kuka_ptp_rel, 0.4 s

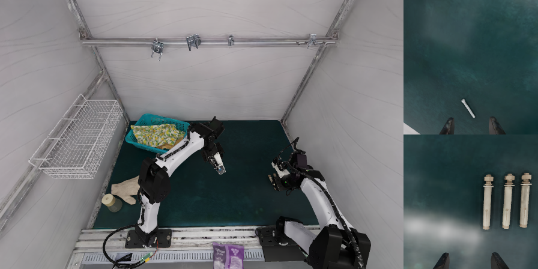R joints -12 61 41 -53 -7 -22, 214 -321 98, 32 6 -95, 20 -98 1, 39. L joints -42 114 110 -72 15 119, 301 -20 179, 2 -36 -93, -30 89 -35, 32. Camera -126 68 882, 65 -2 -76, -2 -100 1

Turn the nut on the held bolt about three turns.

R: PTP_REL {A1 -0.30, A2 0.03, A3 -0.05, A4 -0.04, A5 -0.36, A6 -0.38}
R: GRIP(39.5)
L: GRIP(32.9)
